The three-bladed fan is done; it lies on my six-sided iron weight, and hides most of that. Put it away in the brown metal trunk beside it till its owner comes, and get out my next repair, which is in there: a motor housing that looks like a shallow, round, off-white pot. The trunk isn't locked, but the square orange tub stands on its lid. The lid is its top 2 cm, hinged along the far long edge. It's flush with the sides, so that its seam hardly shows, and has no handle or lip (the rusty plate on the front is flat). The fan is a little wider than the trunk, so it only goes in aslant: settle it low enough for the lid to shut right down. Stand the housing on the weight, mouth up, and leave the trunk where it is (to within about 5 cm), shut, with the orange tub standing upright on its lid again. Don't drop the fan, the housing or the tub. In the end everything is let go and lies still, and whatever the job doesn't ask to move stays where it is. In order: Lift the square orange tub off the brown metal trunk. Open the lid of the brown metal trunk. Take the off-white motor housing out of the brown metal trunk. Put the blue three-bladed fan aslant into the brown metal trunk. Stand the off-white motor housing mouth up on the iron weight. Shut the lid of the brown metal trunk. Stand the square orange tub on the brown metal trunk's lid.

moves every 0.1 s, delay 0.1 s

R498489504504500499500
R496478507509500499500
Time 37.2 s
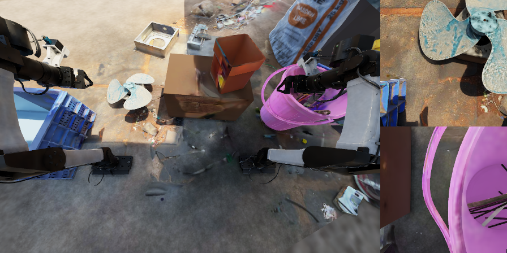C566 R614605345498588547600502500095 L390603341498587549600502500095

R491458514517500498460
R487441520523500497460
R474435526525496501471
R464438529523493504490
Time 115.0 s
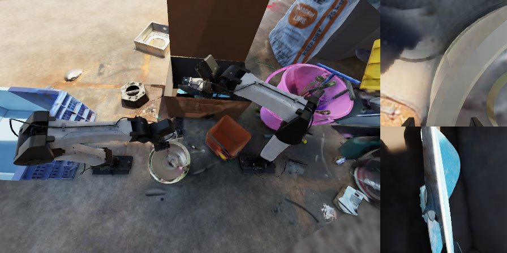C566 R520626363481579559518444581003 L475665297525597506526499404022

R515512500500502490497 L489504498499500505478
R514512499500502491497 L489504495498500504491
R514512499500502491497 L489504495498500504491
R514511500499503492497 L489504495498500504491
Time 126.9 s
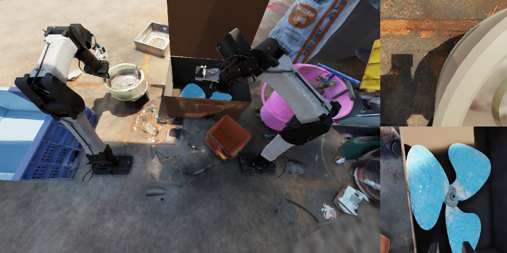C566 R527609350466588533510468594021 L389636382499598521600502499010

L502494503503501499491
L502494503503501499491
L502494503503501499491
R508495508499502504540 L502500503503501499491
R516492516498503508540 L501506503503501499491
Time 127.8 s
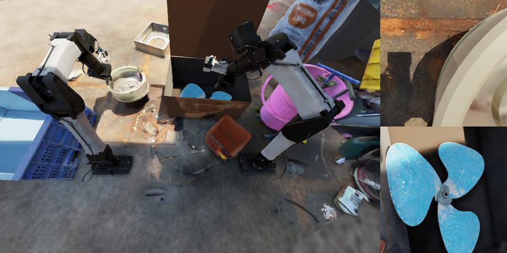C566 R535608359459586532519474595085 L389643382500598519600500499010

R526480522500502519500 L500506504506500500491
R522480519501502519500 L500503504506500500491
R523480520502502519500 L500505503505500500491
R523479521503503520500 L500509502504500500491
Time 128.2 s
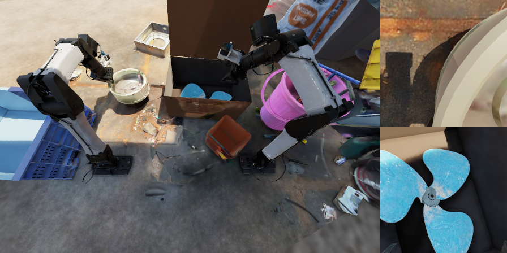C566 R545605368448579533530480593087 L389647383500598521600500499010

R522479520504503518500 L500511501503500501491
R523478521505503519500 L501509501
R523476522505503520500 L500509501
R522477520505503518500 L500509501
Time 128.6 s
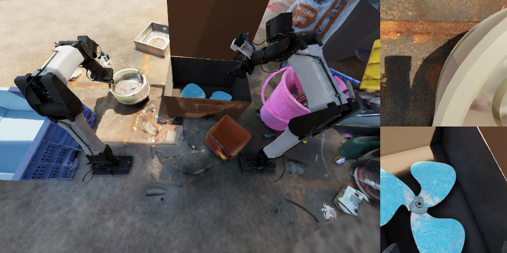C566 R555602378436567538539485591087 L389647383500597523600500499010

R524476521505504519500 L500509502501500501540
R524479523505504519500 L500509502501500501540
R523482523504504518500 L498510499500500502528
R525482526504504518500 L496512493497501504500
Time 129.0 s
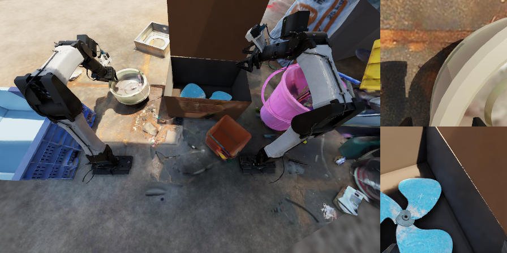C566 R563597385430555545546487588087 L390646385504596528600496499049

R524484528503504519500 L494514490495501505500
R524488530502504518500 L493515489494500506500
R526490532501504518500 L493508489494500506500
R525489533501504518500 L493499489495500506500
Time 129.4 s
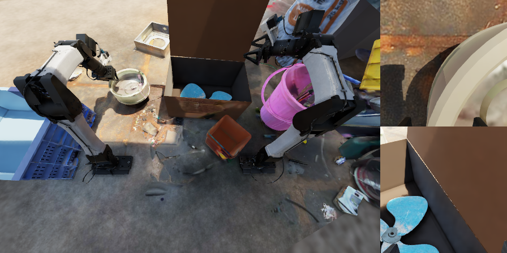C566 R572592393425541552553491584087 L391646386505595530600495499049

R526486534502504519500 L493492489495500506500
R525481536503504519500 L493479488497500507500
R524477537503504519500 L493471486497500507500
R522475537503504518500 L494468483496500507500
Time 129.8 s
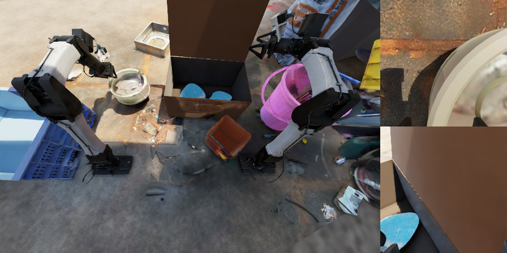C566 R580591404422529556559501581087 L391639387505595532600495499049

R518475538503503519500 L497470474498500507500
R515476538502503519500 L500476464498500507500
R513477538501503518500 L502482458498499507500
R502480532501502515500 L504489456500499507500
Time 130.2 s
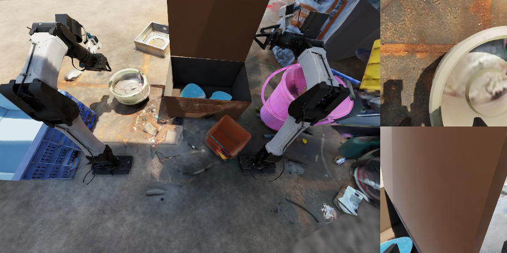C566 R585587417421514559561510579087 L392624383504592540600496499049

R494482525501502511500 L506498456501499507500
R487485519501502508500 L506505459501499507500
R489488514501502506500 L500507475501499508500
R488492511501502504500 L498507482501498508500
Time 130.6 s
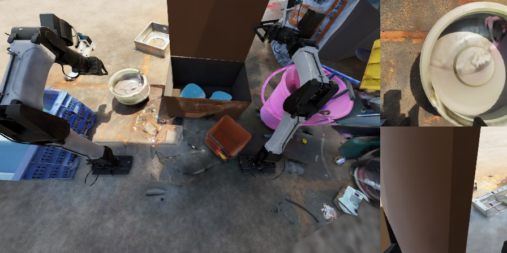C566 R583584424420506560560517578087 L396616368504589546600496498049

R491496510500503502500 L496511486500498508500
R494498511500504501500 L496514484498498508500
R494499510500504501500 L495512485499498508500
R495501509499504501500 L494511488499498508500
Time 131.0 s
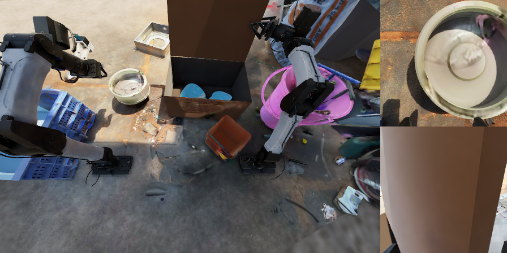C566 R579582425419504559559516579087 L399613363505585552600496497049

R497502509499504501500 L493514490498498508500
R498502509499504501500 L493515492497497509500
R499502509499504501500 L493516492496497509500
R498502509499504501500 L492516492496497509500
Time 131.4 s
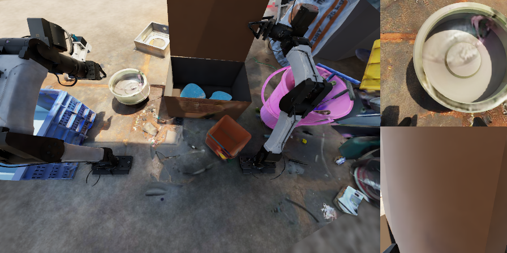C566 R577582426419504559559517579087 L400611360505584554600496497049

R498501509500503501500 L491515492496497508500
R499501508500503501500 L490517494496497508500
R501501507500503501500 L490518496495497508500
R503501506500503501500 L490520498494498508500
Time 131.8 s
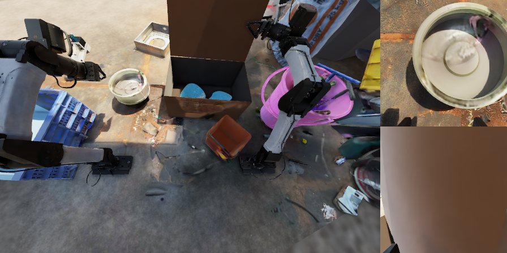C566 R575582426419504559559517579087 L401610358505583556600496498049

R503501506500504501500 L489520499494498508500
R503501506500503500500 L489520499494498508500
R503501506500503500500 L489520499494498508500
R503501506499503500500 L489520499494498508500
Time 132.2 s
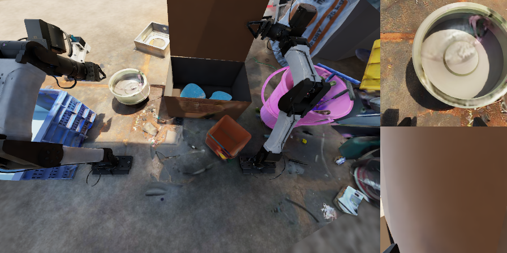C566 R575582427420503559559517579087 L401610358505583556600496498049

R503502506499503501500 L489520499494498509500
R503503506499503501500 L490517500495498508500
R503505506499503500500 L492512501497498507500
R503505506499503500500 L493509502498499506500
